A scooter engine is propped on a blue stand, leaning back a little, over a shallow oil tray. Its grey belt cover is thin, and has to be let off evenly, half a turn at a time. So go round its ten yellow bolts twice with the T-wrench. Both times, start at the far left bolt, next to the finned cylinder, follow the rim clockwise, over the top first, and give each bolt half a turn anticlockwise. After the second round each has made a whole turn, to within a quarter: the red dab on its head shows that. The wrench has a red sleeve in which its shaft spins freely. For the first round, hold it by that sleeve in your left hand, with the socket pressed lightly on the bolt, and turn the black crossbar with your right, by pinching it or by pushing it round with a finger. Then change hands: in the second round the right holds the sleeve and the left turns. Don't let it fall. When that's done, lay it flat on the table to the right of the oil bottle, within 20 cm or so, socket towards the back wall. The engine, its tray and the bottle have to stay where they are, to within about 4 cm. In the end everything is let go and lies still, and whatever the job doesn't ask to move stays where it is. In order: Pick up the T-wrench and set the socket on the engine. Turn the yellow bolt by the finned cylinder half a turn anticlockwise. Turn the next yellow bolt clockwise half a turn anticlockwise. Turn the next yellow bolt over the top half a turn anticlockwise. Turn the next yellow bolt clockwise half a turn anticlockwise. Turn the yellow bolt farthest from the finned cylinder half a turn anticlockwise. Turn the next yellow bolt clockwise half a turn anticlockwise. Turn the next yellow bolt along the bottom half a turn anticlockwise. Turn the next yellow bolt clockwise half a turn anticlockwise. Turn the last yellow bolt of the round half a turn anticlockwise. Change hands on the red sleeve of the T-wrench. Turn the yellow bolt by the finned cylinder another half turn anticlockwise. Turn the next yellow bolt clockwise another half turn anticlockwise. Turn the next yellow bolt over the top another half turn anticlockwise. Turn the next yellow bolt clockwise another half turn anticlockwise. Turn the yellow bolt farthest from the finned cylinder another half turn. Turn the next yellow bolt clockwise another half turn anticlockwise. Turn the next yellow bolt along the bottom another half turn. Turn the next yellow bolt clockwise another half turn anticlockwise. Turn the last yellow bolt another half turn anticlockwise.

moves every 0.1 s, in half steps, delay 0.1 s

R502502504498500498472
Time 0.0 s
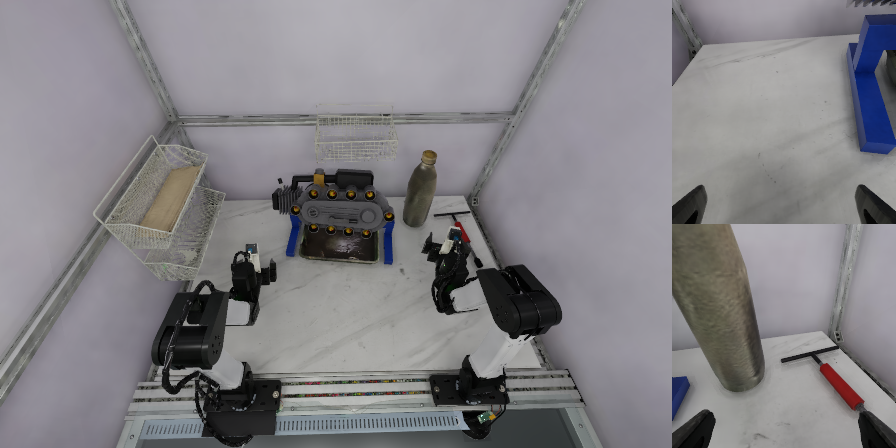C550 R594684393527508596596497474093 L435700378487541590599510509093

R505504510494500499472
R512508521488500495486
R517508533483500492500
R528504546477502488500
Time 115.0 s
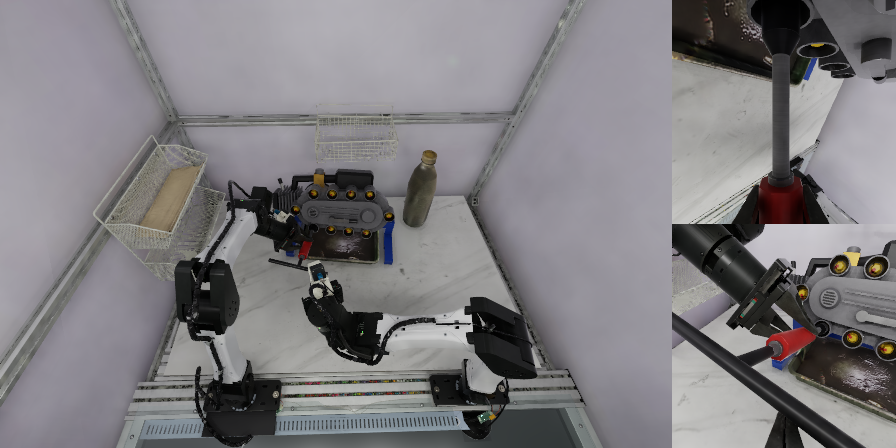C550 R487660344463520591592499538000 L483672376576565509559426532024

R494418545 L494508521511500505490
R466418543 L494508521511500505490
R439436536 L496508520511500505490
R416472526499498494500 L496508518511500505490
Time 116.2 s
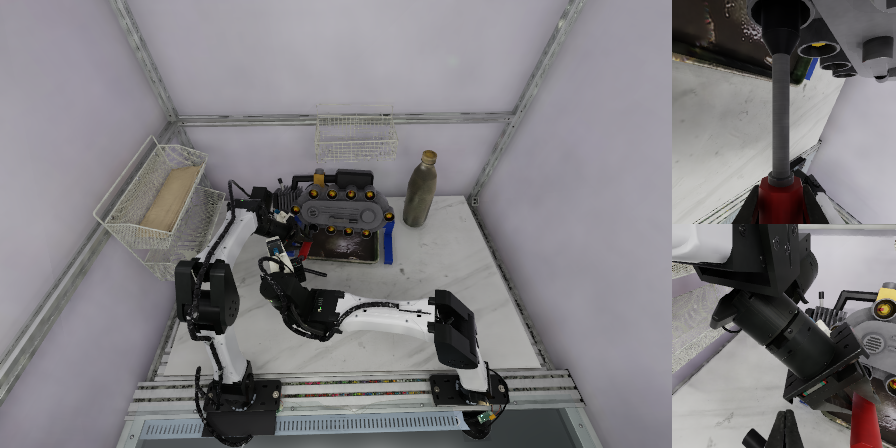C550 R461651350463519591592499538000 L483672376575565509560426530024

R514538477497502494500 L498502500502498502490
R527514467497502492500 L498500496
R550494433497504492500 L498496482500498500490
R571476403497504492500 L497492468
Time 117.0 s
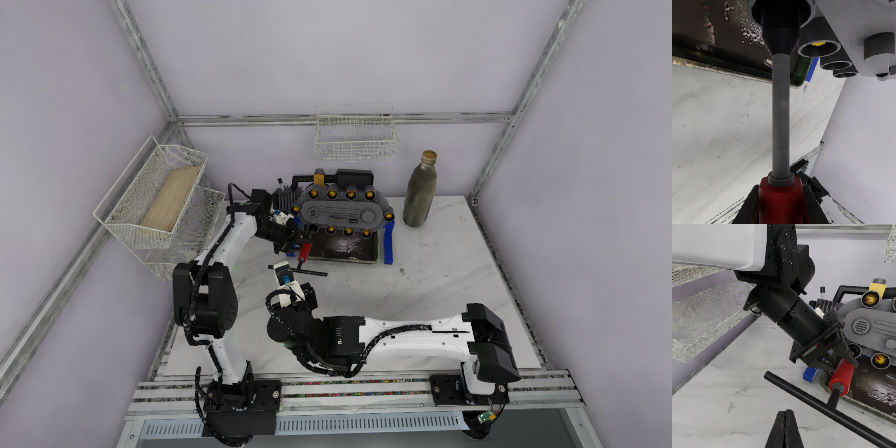C550 R472643328459519589591501542000 L483673374575565512560425527024

R556506481501510492500 L494466430
R537518493501508490500 L494470432
R524522498501506492500 L496482440492498501490
R520520498501506492500 L497494446488498499490
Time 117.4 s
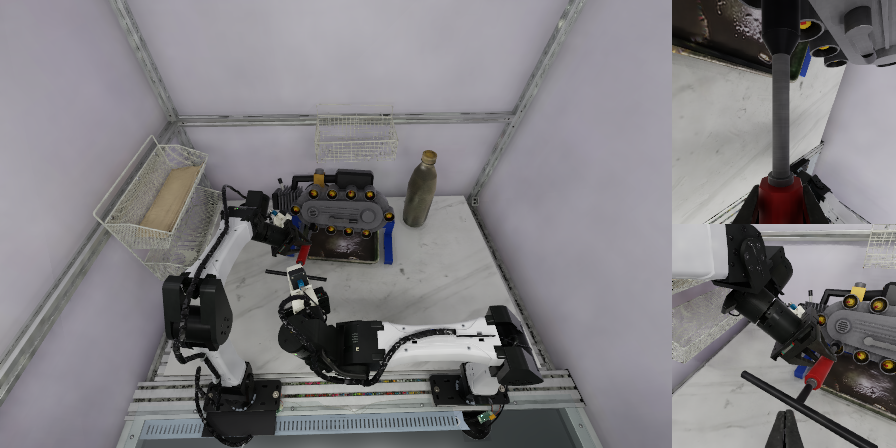C550 R478641327462520590592500539000 L482668370575564515560424523024

R518516496501504494500 L498498452486498499490
R518514496501504494500 L496496456486498499490
R514512497 L498494458486498499490
R510502499 L498494458486498499490
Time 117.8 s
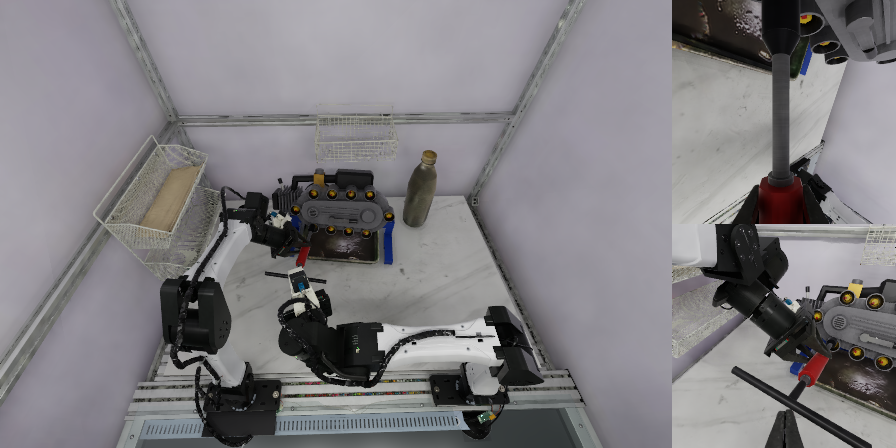C550 R479644327463520591592497538000 L482669369575564515560424523024

R506498499 L498494460486500499490
R504498500 L499498468488500501490
L500504478488500501490
L499506486492500501490
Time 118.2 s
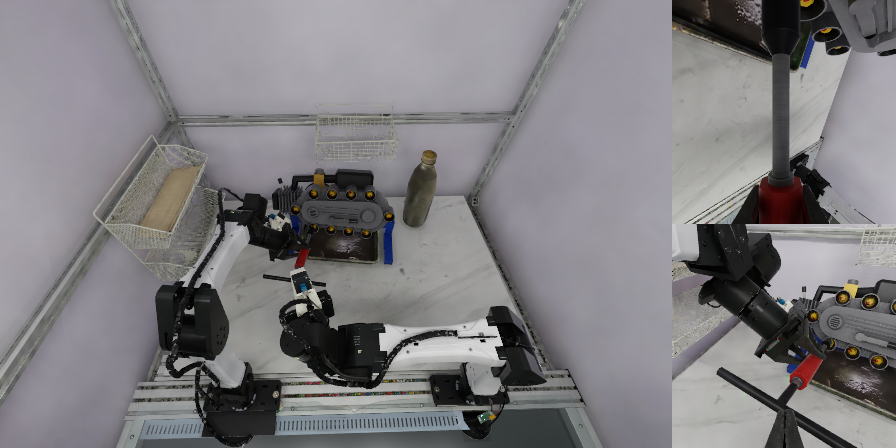C550 R480643327464520591593497537000 L482667365575565514561425526024

L499506494
L500504498
hold
hold
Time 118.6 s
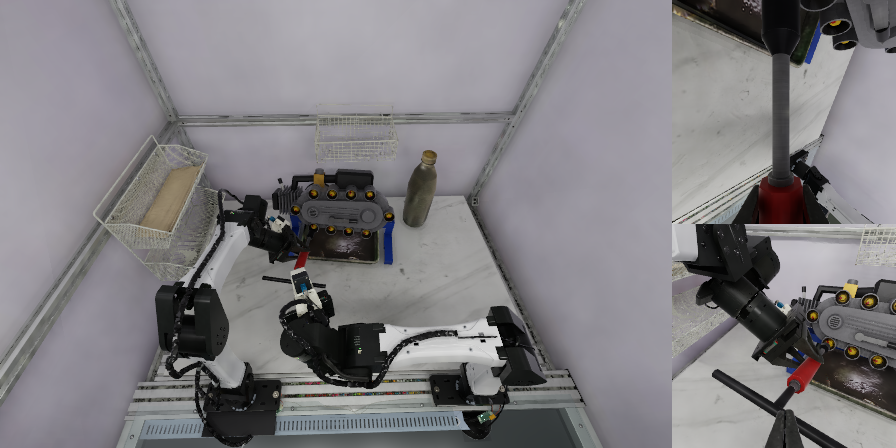C550 R480643326464520591593497537000 L482668364575565512561425528024

hold
R503498490
R508496479
R510488475499498506500 L500494498500496496490
R514478477497498512500 L501488492499492492490
R522456474492494525500 L502474482500484482490
R529438465487490537500 L506458475502476474490
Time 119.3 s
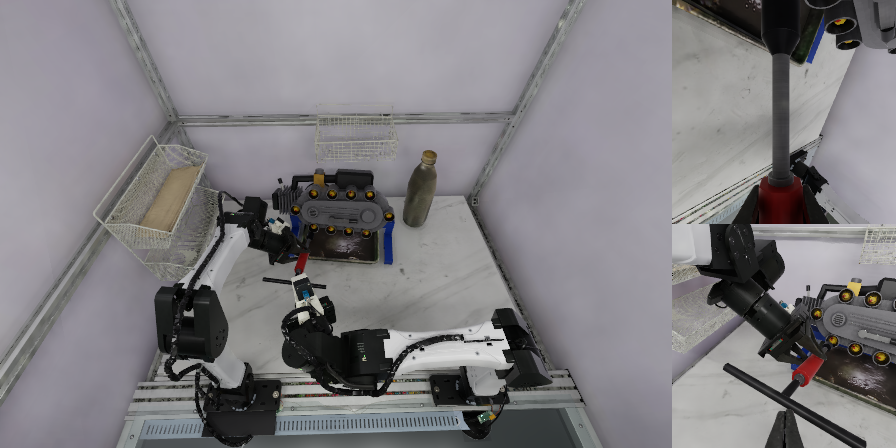C550 R481641322461520590592501540000 L482669362575565513559426531024

R538422456481484552500 L509446485506472461490
R542412452474478563500 L510440501510470451490
R543416464466472569500 L511442529517476444490
R540422476461470576500 L512442547523480442490
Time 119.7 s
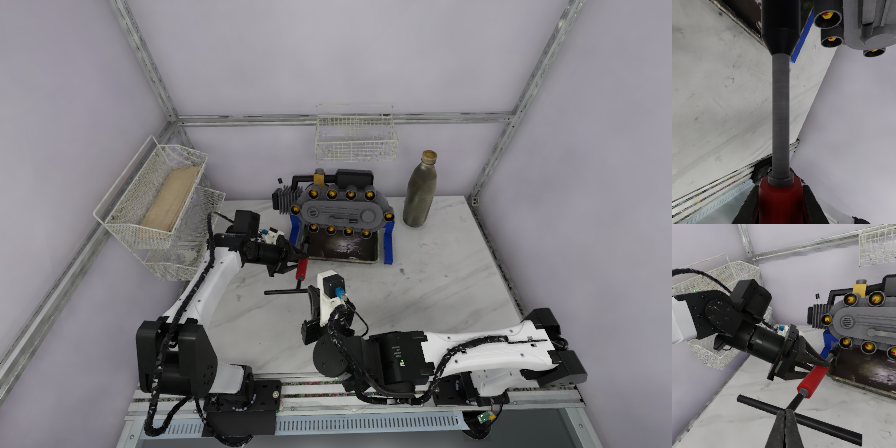C550 R490626315449515585584531545000 L482665357581552525540418540024

R532442503455468578500 L509438555529486443490
R522456526451468581500 L507428552535490447490
R512482561449468577500 L501420538536494455490
R499496578451466575500 L500414526537496460490
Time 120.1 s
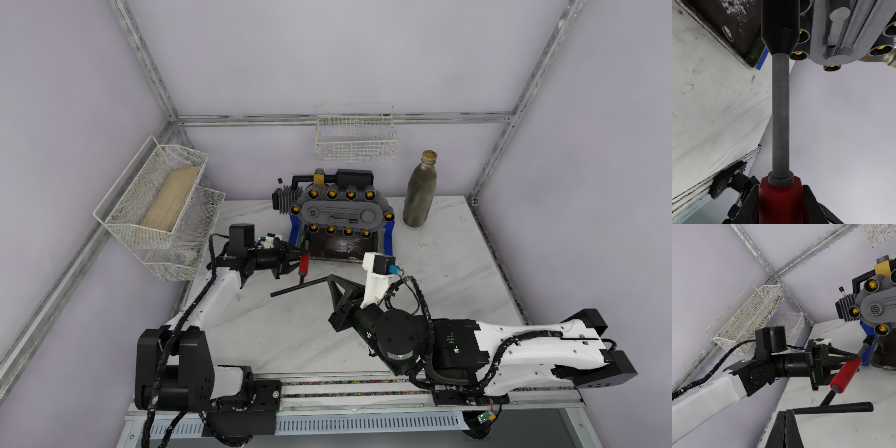C550 R500618320436511576560569541000 L483664362588531536516410540024

R490518589450462571540 L499416514533498469490
R482530590450458567540 L497426510530500477490
R475540575450454563540 L497438510527500485490
R469544557449452559526 L495452511523500492490
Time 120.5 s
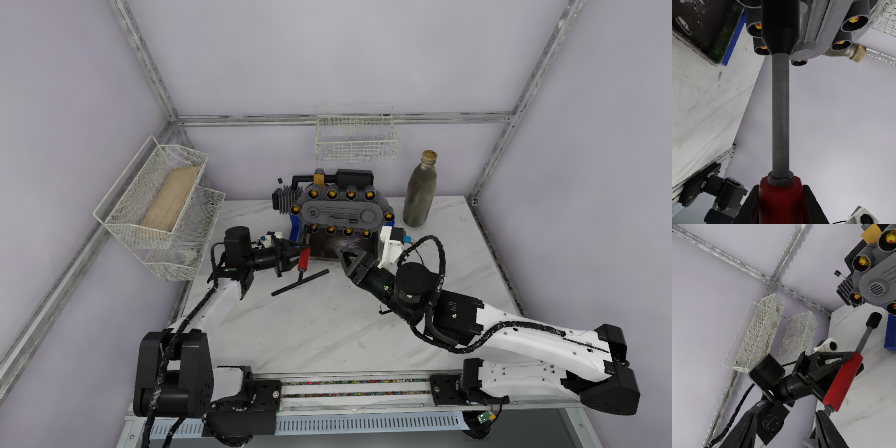C550 R505627341429511570535591521047 L484658363591518538503406535024

R457550530451448553518 L493462511520498496490
R451558515450448547505 L493468511518498498490
R447554493452450541500 L493472511518498498490
R448544481455452536500 L493474511518498500490
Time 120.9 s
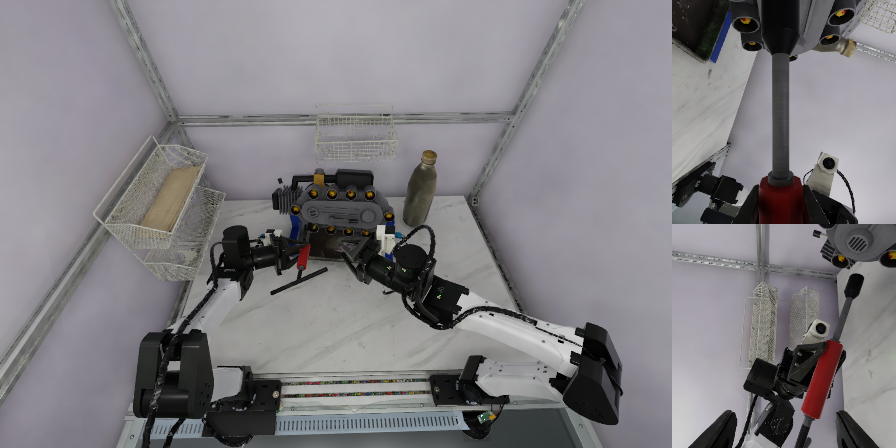C550 R502641348417514554514599496064 L483656363591515538502406533024

R451530474461458532500 L497478508516498501490
R459524474466464527500 L499486506510498501490
R468514479476472522500 L499490506508498501490
R476506484486478517500 L498494504
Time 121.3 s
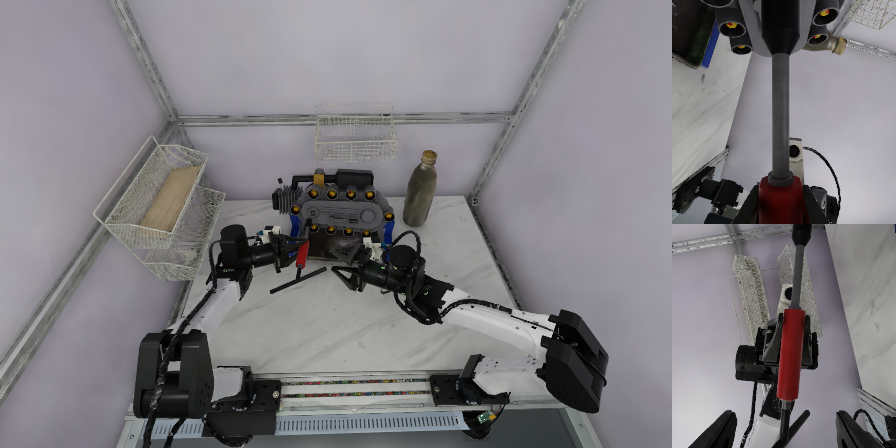C550 R497649344409515538506597475064 L483653363591513539501404528024

R483494492493486515500 L498496504
R488488497501490510500 L500498504
R490488501503492508500
R490490503505494506500
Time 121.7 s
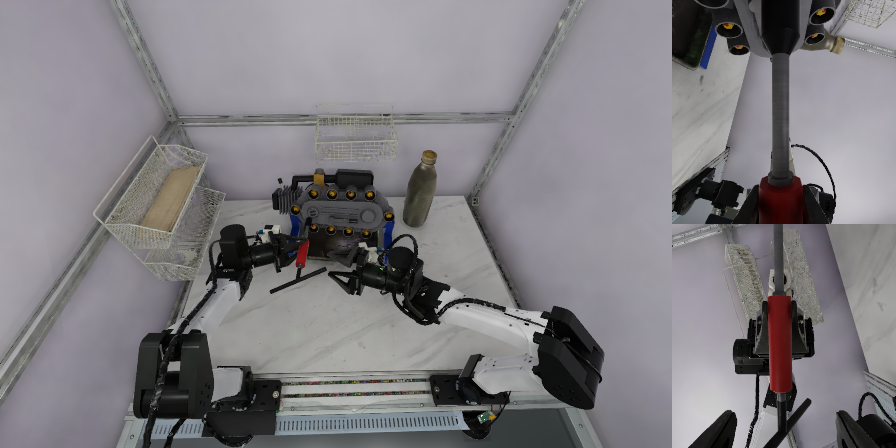C550 R496649343407514534504596471064 L483653364591512539501404527024

R492490503507494505500
R492490505507494505500
R492492505507496505500
R494492503504496504500
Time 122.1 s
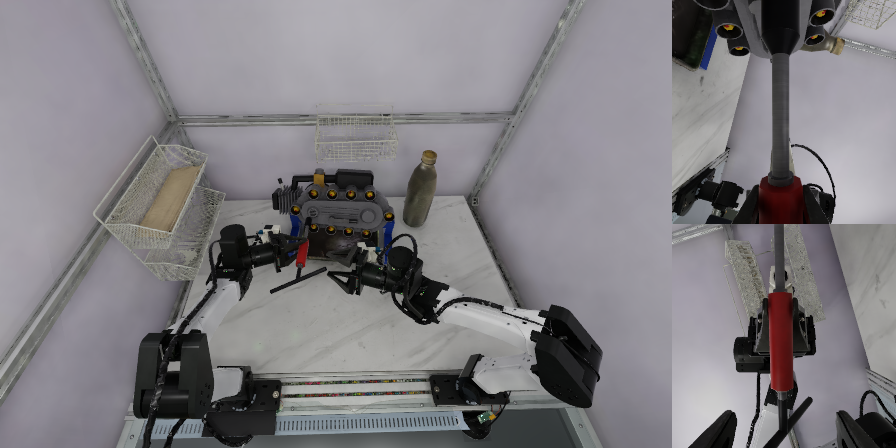C550 R495649343406512533503596471064 L483653364591513540501404527024

R496492500
R500492500
R500494502
R500496502
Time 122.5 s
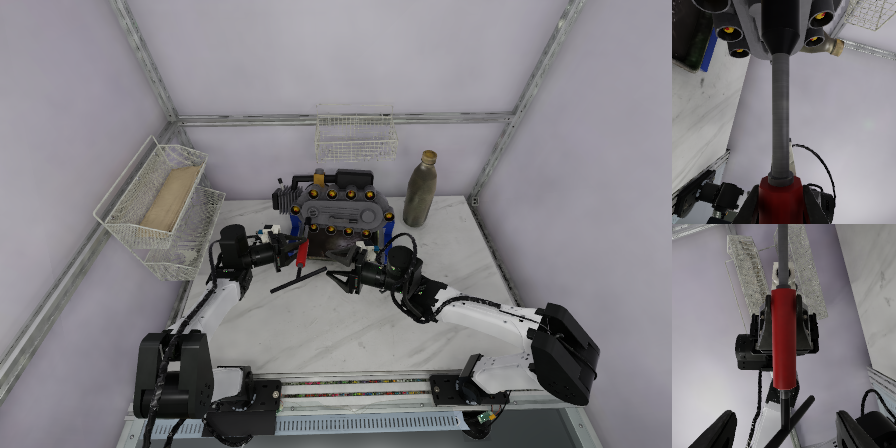C550 R495649343406511531502596472064 L483653364591513541502404527024

hold
hold
hold
hold
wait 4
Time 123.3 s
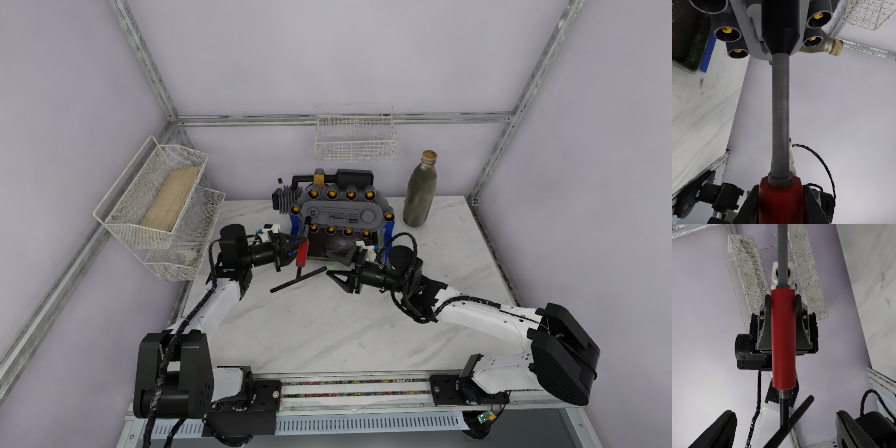C550 R495648343406511531502596473064 L483653364591512541502403526024

hold
hold
hold
R477504510
R453508518
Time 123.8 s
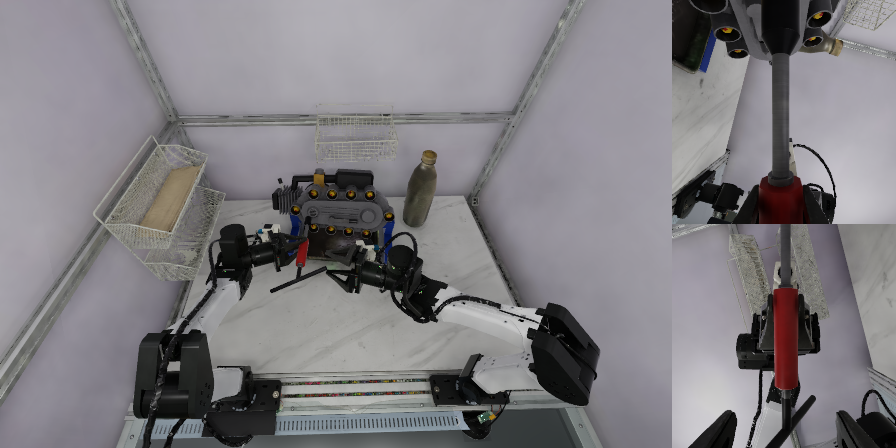C550 R495648343406510531502596473064 L483653364591512541502403526024

R434512524
R436512522
R443502517
R465492511504504504500
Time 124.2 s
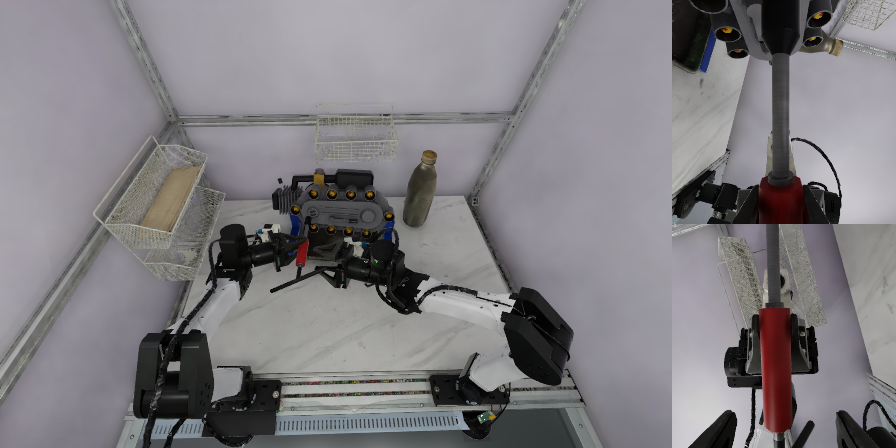C550 R486651348406513531504596471064 L483653364591512541502403526024

R471490509505504506500
R474494506
R470496507
R474500506
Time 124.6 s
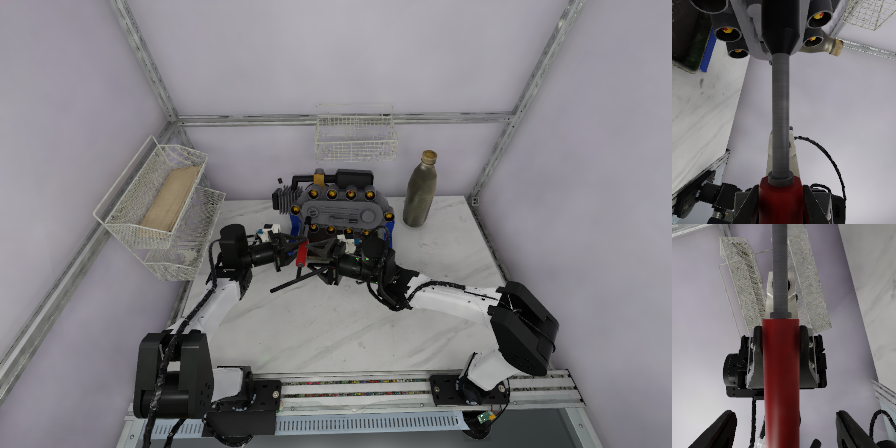C550 R481651350406512532503596472064 L483653364591513541502404526024

R476498504
R482496502
R482496500
R480498500
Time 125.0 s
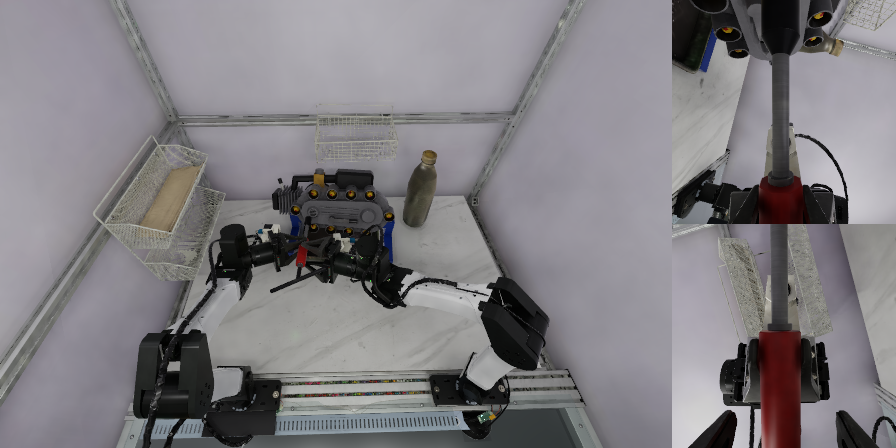C550 R478651352406512532503596473064 L483653364591513541502404526024

R478498500
R482500500500500502482
R490500497500500502482
R494498497500500502490
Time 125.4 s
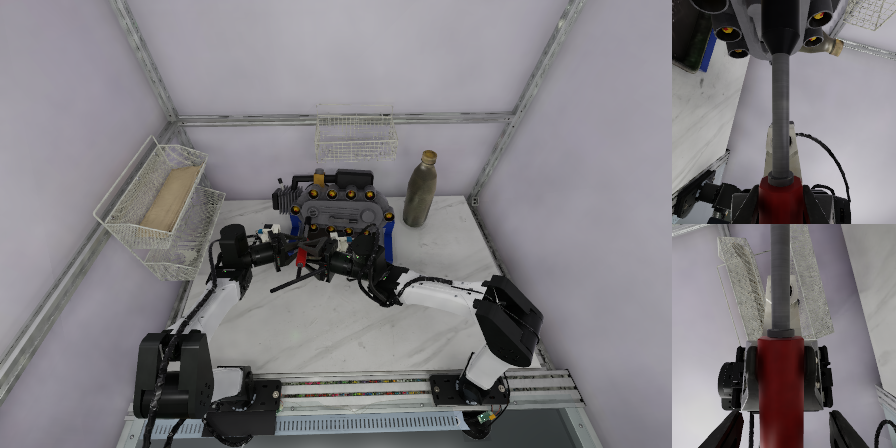C550 R476651352406512532503596473047 L483653364591513541502404526024

R493500495
R493500495
R494500497
R496498496500500502460
R496498498500500502460
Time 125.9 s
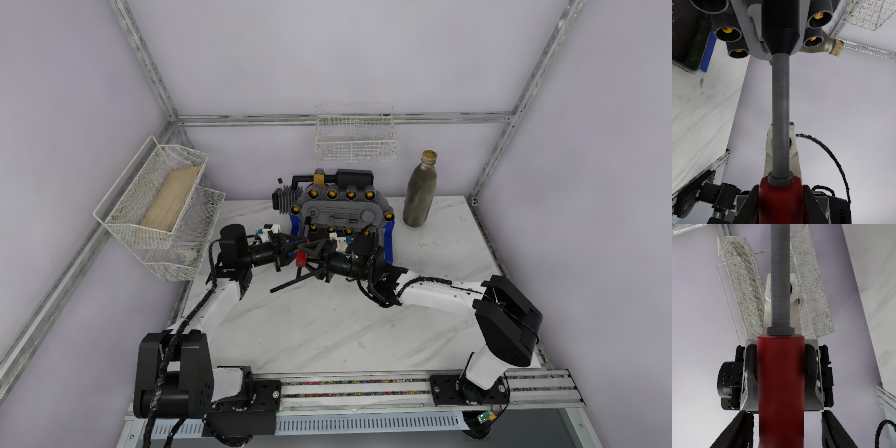C550 R476651352406511532502596473025 L483653364591513541502404526024

R498500498500500500475
R498502498500500500476
R498502498500500500476
R498502498498500500476
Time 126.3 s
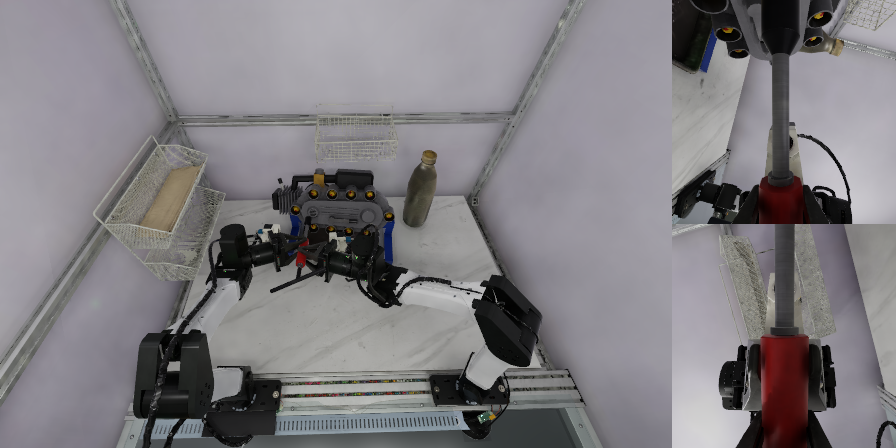C550 R476651352406511533502596473024 L483653364591513541502404526024

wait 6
L498500500500500498533
L498500500500500498533
L500500500500500500527
R506482501 L502506498
R506480501504498504490 L502506498
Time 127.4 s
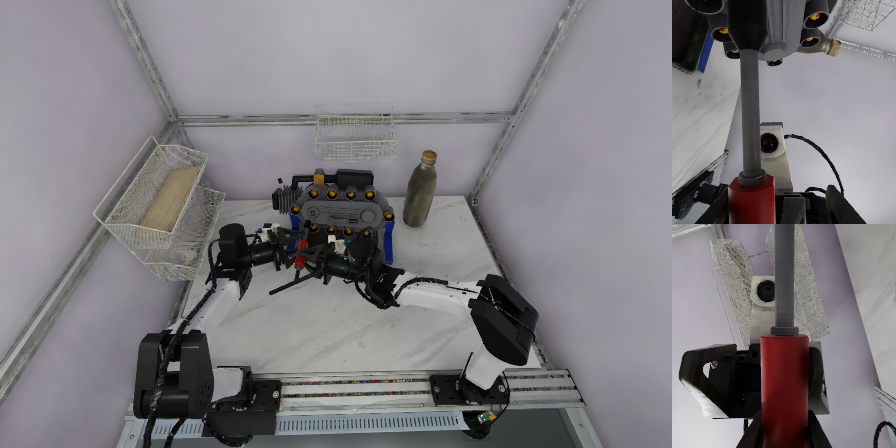C550 R475654352407513533503596471024 L483652364590512541501403526056

R506482501 L500506498
R506482499 L500506498
R504482498 L483504492
R504482498 L466502483
R504482498 L443498471
R504484502 L423496467
R507486505504504502490 L429492474505492506500
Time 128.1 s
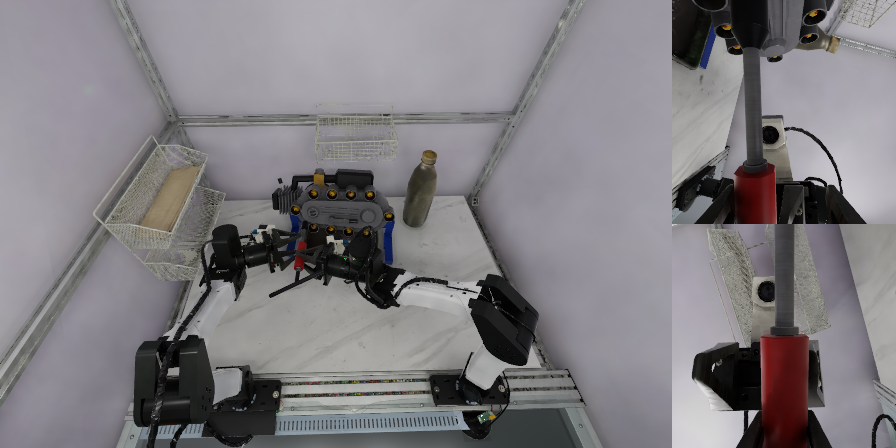C550 R474653350405512530504596471024 L477651362591511540501403525056

R507488507504506502490 L448490483507488511500
R505482506504504504490 L464492485508482519460
R504476504507504505490 L463496489506476524460
R502476502507502505490 L457492490511466533463
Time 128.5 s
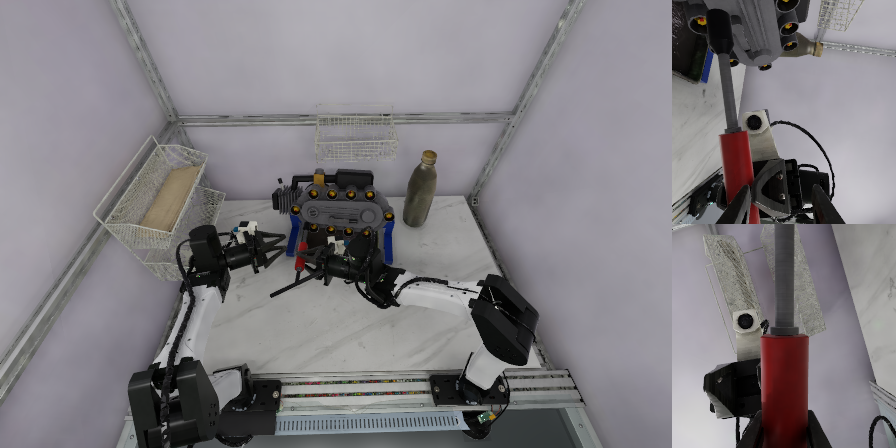C550 R475654351406515531505595470024 L469643358587512548507401512017

R502478500507500505490 L453490490514462541483
R500484498505500506490 L454482482521458552500
R500488500 L454476476526456560500
R498492500 L456470462531456571500
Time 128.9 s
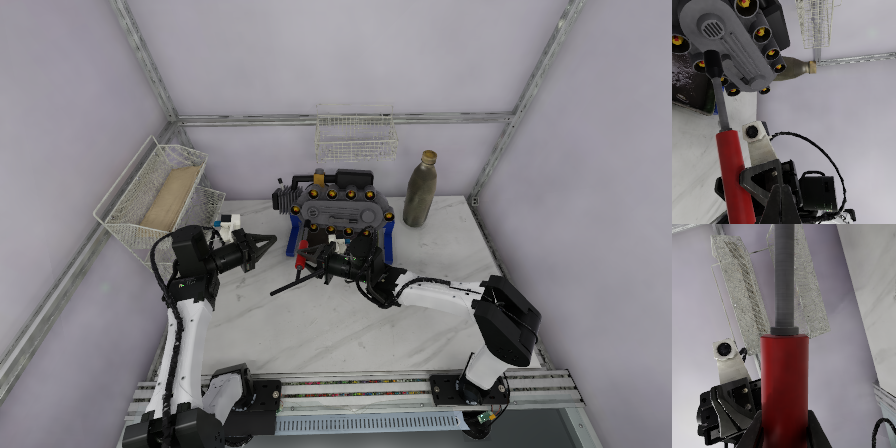C550 R475652351406513532504596472024 L464632354574518565528404495000

R498496500 L458466454533456579500
R500498500 L459468446534458583500
L458472442532458585500
L455490446526462584500
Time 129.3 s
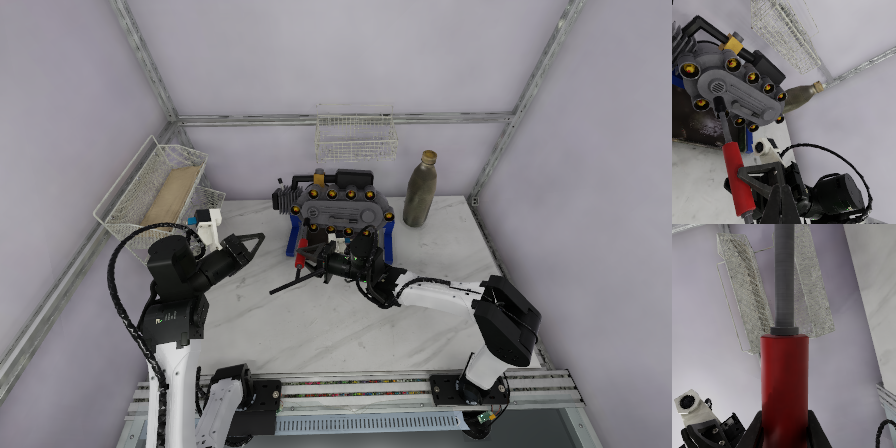C550 R475651351406511532502596473024 L462617342553519583564427476000

R500506498 L451498452522466582500
R500506498 L449522475513470577500
R500506498 L455534488507476574500
R487504507495498494490 L464546503500484568500
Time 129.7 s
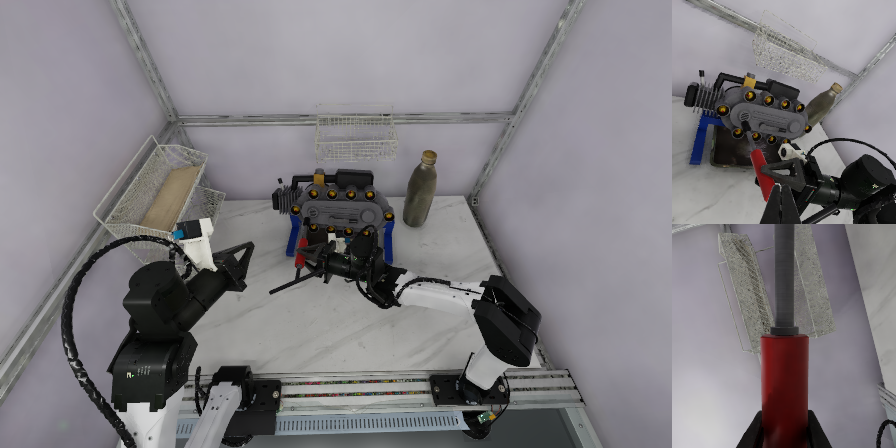C550 R475651351406511532502596473024 L460612332539519590586458472000

R475500514491498489490 L473550513496490563500
R450496529484496479490 L482554522493494557500
R428494543477494472490 L488556527491498551500
R418514548471494465490 L493556531490498545500
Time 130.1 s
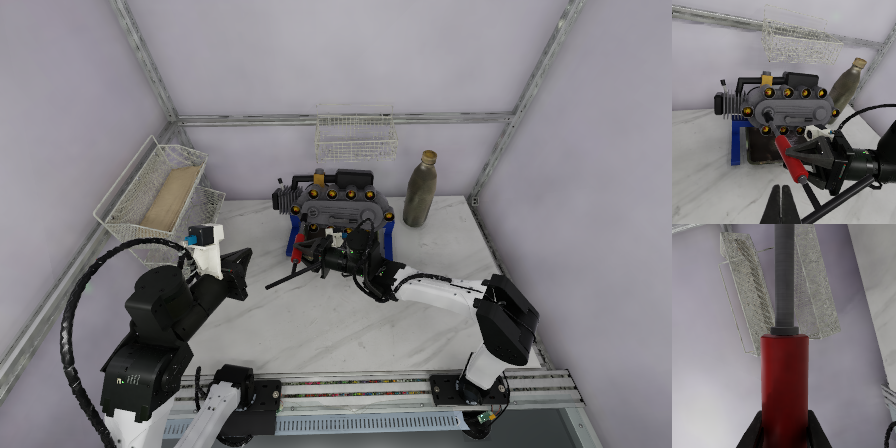C550 R470643355406512532503596472024 L460616331535526590593483469000

R422544543464492455490 L495556533488498539500
R442568529464494455490 L497552528487498531500
R459580518466494457490 L492550527486496525500
R482582504473496464490 L490544523488494519500
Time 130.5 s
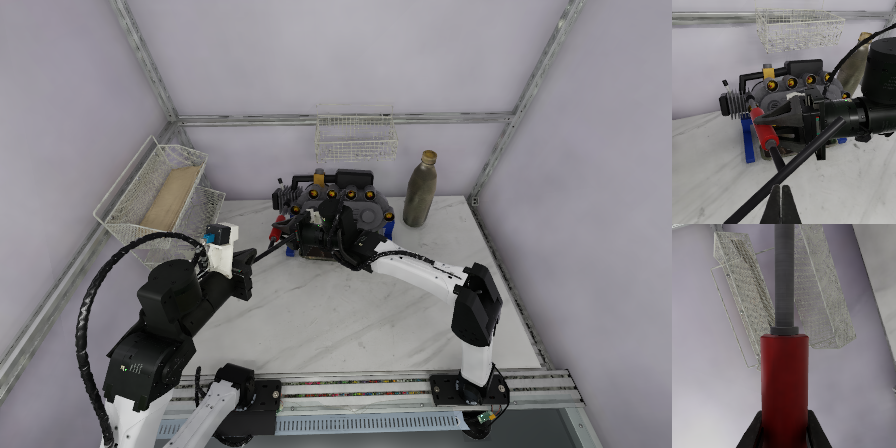C550 R459639362408525529514592464024 L461619333534531589594496466000

R492572497478496474490 L490540519489494513500
R495558492484496481490 L492538519489494511500
R493546495489496487490 L492538519487492509500
R492538497491496491490 L492538519487492509500
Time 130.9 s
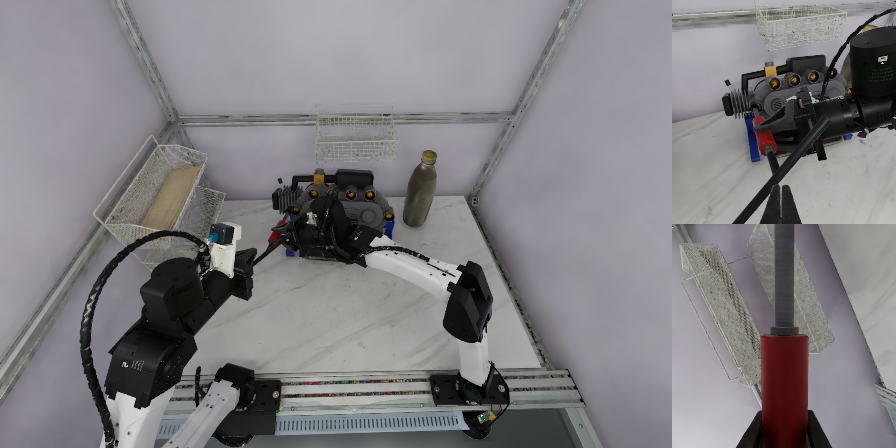C550 R459644362410534527521589459024 L460620334533532589594499466000

R492534497491496491490 L494536517489494507500
R492532497491496493490 L493526511490496505500
R494522497493498495490 L496512502
R498508496
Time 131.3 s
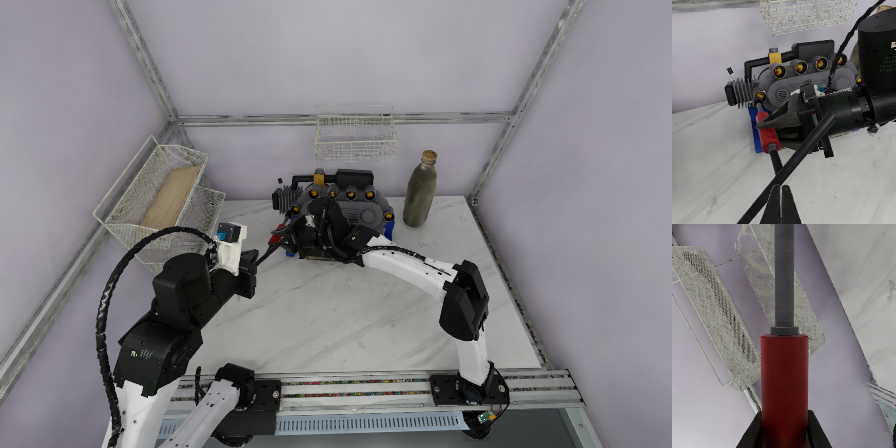C550 R458648362411538525525587457024 L460624336530538588595500467000

R498496498 L498496498
R498490500 L500494498
R498490500 L500494498
L500494498
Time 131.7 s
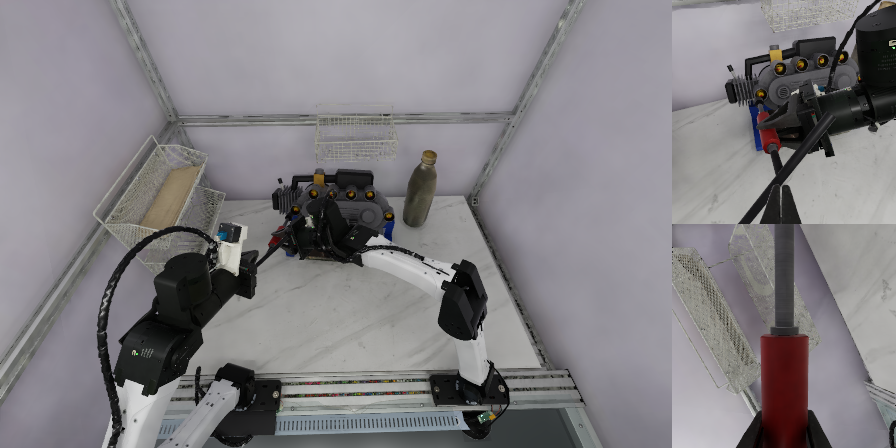C550 R458648362411539524526586456024 L460625336530538587595500468000

L500494500
L500494498
L500494498
L500494500
L500494500
L500496500
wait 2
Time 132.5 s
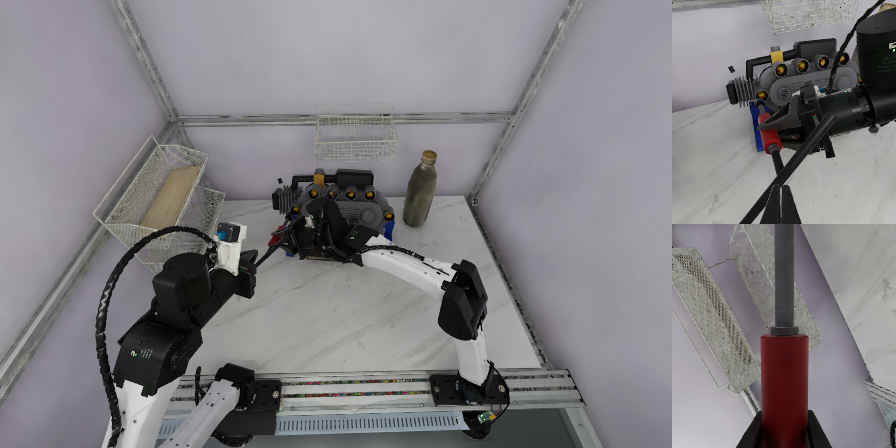C550 R458648362411539524525586456024 L459624336529538588595500468000

hold
R500494500506496501490 L505510512
R500490500512490503490 L508522525
R509498507514490501490 L513534537
R520508518514492499490 L516542547
R521516528510498497490 L513528537
R519524530504502496490 L510510525
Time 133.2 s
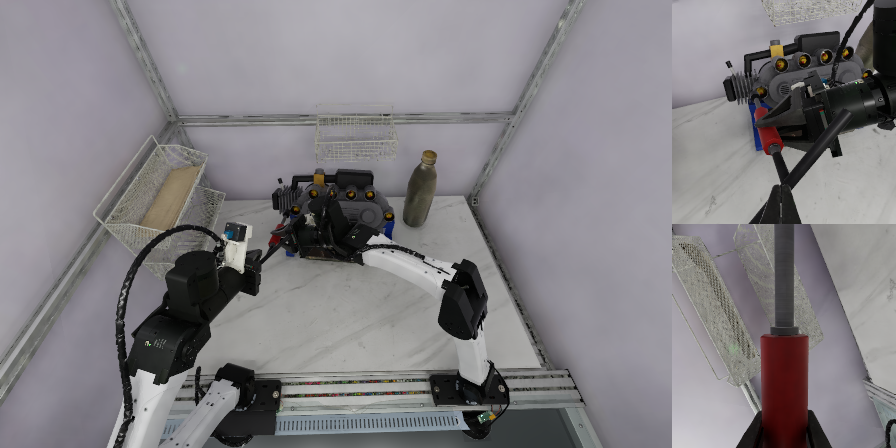C550 R459647364410536523525589461024 L461630341529540587595500468000

R514532525497504494490 L507498513506500497500
R510540517495506492490 L505498508506500497500
R505538512495504492490 L505502506
R505536510495504492490 L505504506
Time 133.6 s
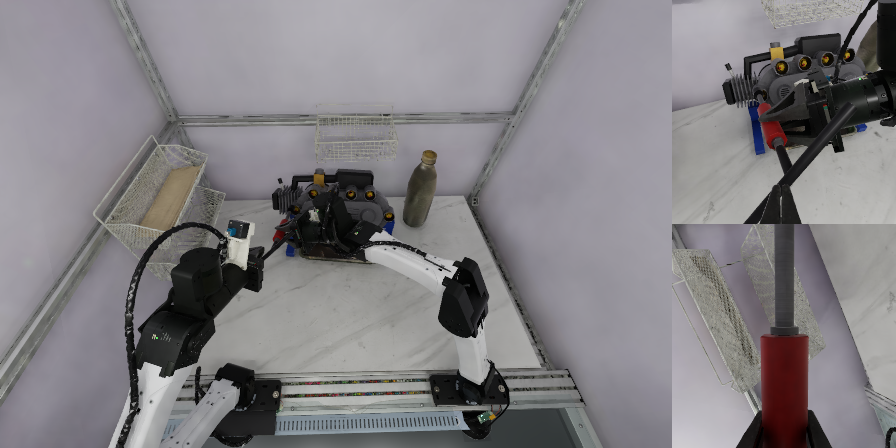C550 R460647366410536525525589461024 L461629342529538588595500468000

R505534510495504494490 L502504504
R505530508495504494490
R507528507495504494490
R507528507497504494490
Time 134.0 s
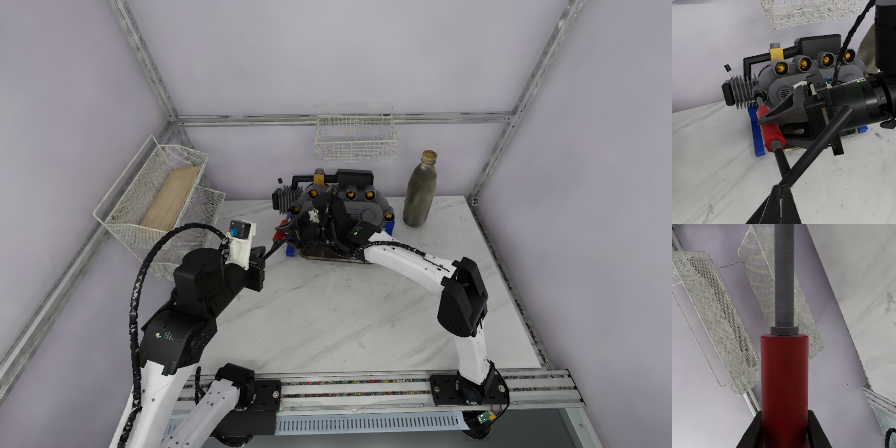C550 R460648367410537525525588461024 L461630342529537588595500468000

R505528508497502494490
R505528506497502494490
R504520504
R504512502
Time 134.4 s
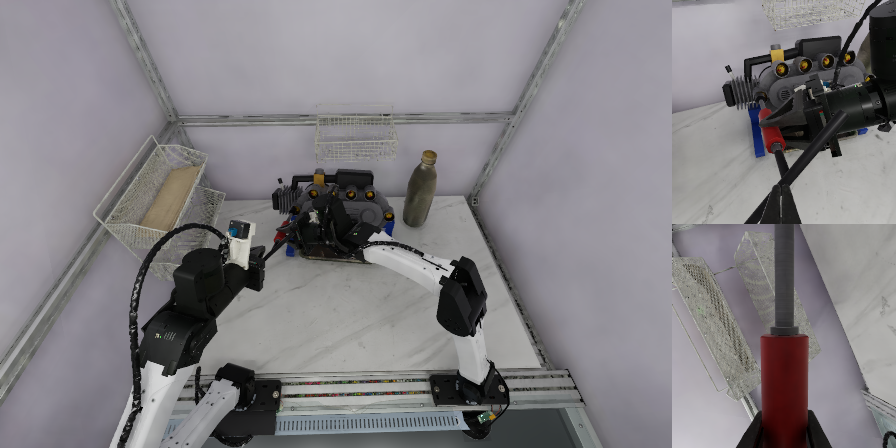C550 R460651368411538525526588459024 L461630342529537588595500469000

hold
hold
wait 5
R502500504
R507500507498502500490
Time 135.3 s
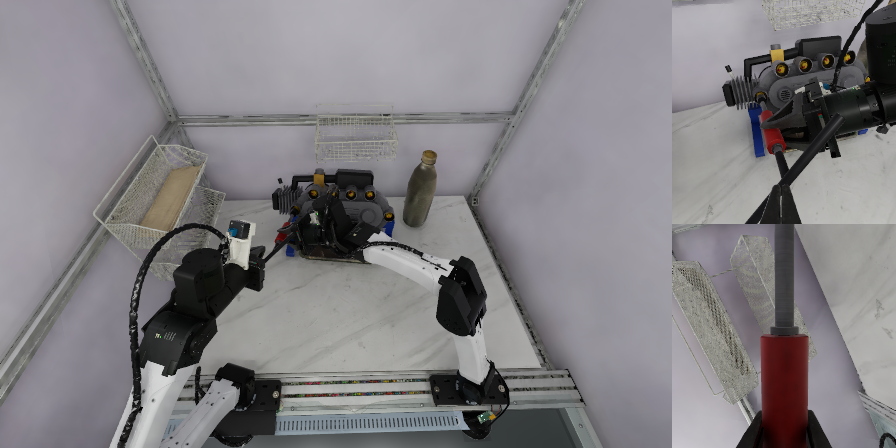C550 R461652368412539526527587459024 L461630342529537588595500469000

R505502512
R503504512
R499504510
R497506510
